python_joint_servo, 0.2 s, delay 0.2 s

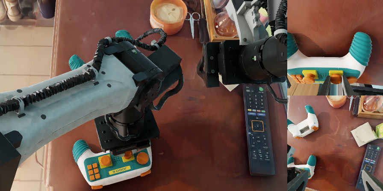R joints 2 76 73 -62 -11 -3, 302 -191 202, 40 20 -89, 15 -98 -15, 89. L joints -47 108 79 -67 8 -61, 200 -22 64, -17 -3 -98, 25 -97 -2, 19. Camera 3 0 703, 44 -8 -89, -4 -100 7
right.servo_j([0.027, 1.324, 1.268, -1.087, -0.189, -0.047])
right.gripper.move(0.089)
left.servo_j([-0.826, 1.883, 1.379, -1.166, 0.143, -1.071])
left.gripper.move(0.019)

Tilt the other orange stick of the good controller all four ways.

right.gripper.move(0.090)
left.servo_j([-0.937, 1.789, 1.278, -1.027, -0.080, -1.189])
left.gripper.move(0.012)
